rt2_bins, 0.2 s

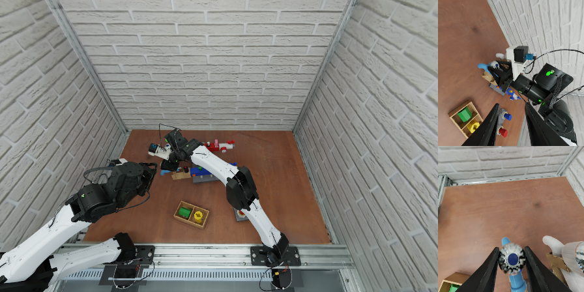R 349 192 171, 13 68 -72, 99 -15 3, 38. L 229 181 306, 84 -15 -53, 42 -46 79, 38. Camera -140 -73 889, 64 1 -77, 1 -100 0

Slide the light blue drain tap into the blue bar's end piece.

0 128 128 128 128 129 128 255 128 128 128 128 128 128 144
